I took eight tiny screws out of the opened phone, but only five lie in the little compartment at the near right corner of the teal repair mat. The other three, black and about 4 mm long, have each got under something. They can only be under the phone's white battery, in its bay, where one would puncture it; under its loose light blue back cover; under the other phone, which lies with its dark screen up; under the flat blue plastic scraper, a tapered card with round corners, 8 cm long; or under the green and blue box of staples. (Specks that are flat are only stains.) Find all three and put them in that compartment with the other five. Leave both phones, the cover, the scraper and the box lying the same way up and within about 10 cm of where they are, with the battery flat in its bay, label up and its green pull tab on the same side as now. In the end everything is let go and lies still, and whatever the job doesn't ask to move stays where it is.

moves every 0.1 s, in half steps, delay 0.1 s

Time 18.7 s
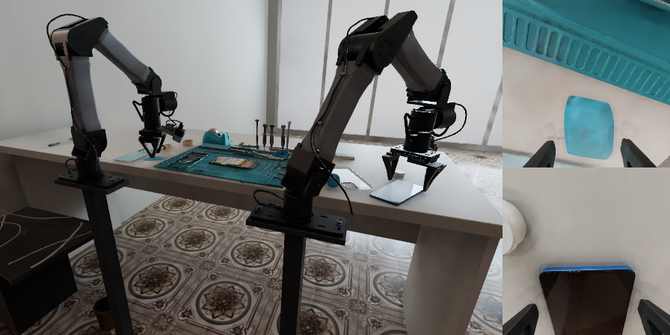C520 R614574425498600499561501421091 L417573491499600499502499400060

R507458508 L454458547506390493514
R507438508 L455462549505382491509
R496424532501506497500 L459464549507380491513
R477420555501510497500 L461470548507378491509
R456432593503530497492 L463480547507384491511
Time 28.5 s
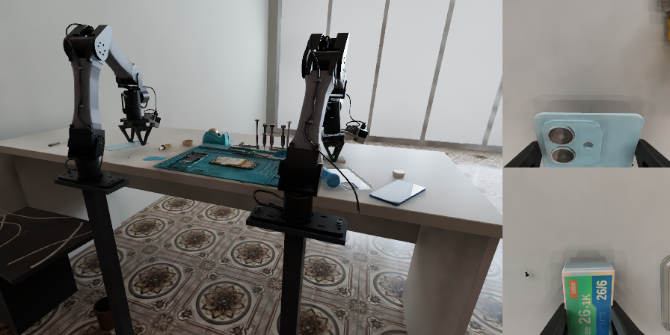C520 R578574480514599498485500401035 L390571519499600496582498443080

R494510491497496503525 L501536523
R492510490495496504518 L502530521
R492510490495496504500 L503526518
R492500490495496504500 L503522518504500498514
R492490490495496504500 L503520518504500498514
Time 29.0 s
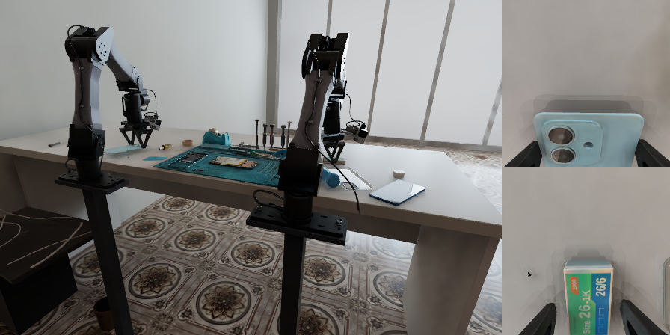C520 R579574480515599498486500401059 L390573519499600496582499443081

R492480490497498503500 L502520516504500498509
R494470491 L502520516
R493454492 L503500514
R494442491 L502476510
R505446507497498508500 L501458493502516499500
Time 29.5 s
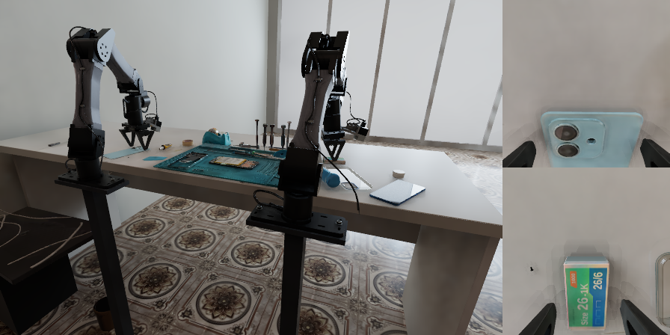C520 R579571480515599499487500401059 L390575521499600497582499442091

R513454516499498513500 L502446480502532499500
R519476525499498518489 L502446445502568499500
R515514520494498522489 L503450417504598498500
R508546514489498526472 L503464402501610497477
R502552514490496528478 L505474412501608497477
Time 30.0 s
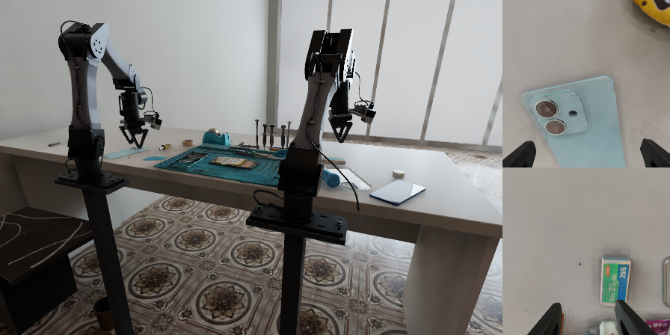C520 R585559488515599507487509401044 L389571513499600498560499420086

R500550515491496525477 L506480424502604499464
R499550513492496523488 L507482428502602499476
R490564502488496522494 L508484434504602498465
R483576494483498522500 L509488438504602498476
R480566489483498518500 L508504456514576498488
